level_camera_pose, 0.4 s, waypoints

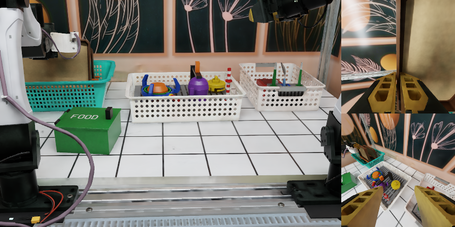R 243 114 1010, -64 36 68, 73 3 68, 59. L -363 193 1086, -8 12 99, -2 99 -12, 3. Camera 403, 0 37 93, 100 0 0
R561529502436536568573503568059 L409548521492512599498599488003

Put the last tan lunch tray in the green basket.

R561529502436536568573503568060 L409551518493504600499600496000
